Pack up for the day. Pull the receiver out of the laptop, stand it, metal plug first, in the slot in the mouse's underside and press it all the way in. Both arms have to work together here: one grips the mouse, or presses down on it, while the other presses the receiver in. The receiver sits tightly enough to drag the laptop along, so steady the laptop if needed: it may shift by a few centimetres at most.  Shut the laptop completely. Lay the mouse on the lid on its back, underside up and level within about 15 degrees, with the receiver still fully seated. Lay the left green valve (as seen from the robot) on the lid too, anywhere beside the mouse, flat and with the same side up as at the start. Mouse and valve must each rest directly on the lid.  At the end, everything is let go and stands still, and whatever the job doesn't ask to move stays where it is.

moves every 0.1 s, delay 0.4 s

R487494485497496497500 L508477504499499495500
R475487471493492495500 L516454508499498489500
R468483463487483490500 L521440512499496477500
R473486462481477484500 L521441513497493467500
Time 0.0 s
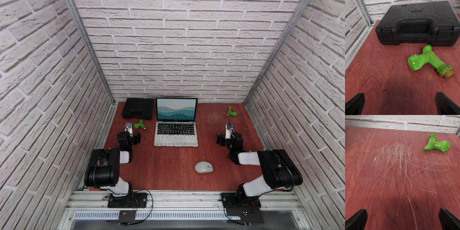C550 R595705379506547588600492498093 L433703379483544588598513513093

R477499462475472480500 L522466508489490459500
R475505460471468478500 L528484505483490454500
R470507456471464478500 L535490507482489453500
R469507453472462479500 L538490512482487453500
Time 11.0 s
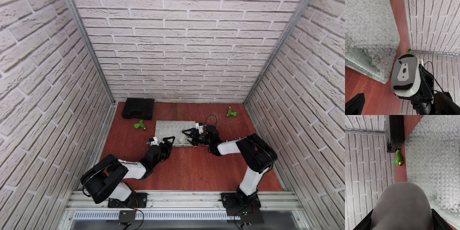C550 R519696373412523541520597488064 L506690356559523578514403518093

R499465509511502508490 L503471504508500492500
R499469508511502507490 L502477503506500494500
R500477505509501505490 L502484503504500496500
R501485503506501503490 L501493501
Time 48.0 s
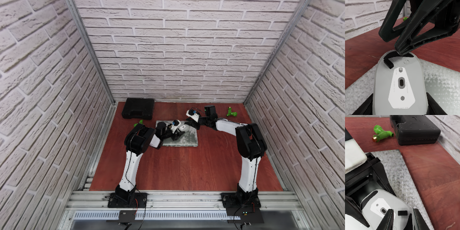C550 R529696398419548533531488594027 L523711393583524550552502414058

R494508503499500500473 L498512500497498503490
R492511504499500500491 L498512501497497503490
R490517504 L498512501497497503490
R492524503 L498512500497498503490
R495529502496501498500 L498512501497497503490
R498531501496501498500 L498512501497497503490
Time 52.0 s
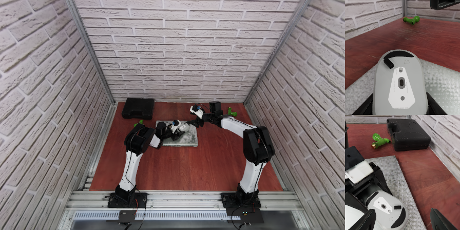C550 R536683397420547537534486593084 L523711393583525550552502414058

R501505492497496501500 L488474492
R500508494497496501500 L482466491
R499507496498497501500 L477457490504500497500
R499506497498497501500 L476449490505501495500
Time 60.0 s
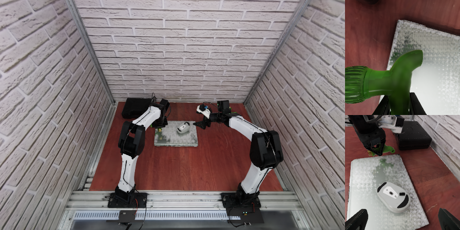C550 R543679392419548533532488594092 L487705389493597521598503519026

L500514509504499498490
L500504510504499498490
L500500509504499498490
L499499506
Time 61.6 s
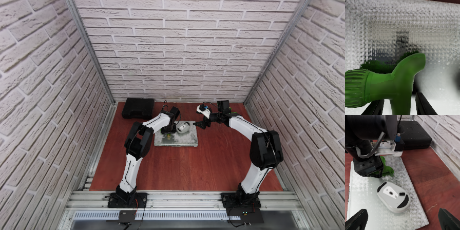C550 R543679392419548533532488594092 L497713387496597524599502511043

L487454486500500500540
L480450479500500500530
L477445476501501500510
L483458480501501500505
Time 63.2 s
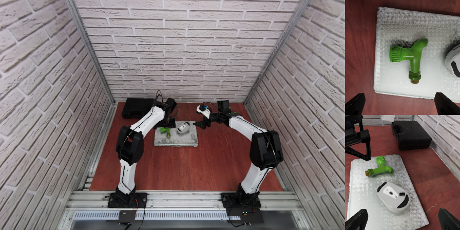C550 R543679392419548533532488594092 L491691381495597524599502512092

hold
hold
hold
hold
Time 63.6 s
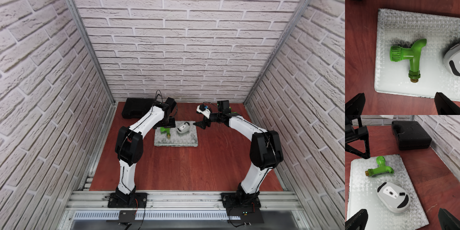C550 R543679392419548533532488594092 L491690381496597525599502511092

hold
hold
hold
hold
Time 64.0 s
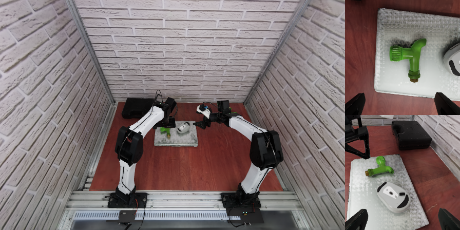C550 R543679392419548533532488594092 L491690381496597524599501511092

hold
hold
hold
hold
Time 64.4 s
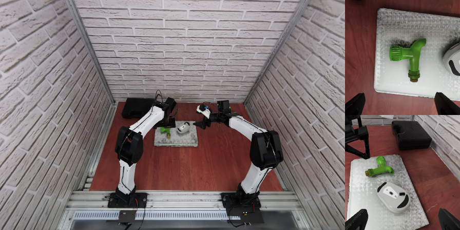C550 R543679392419548533532488594092 L491690381496597524599501511092

done
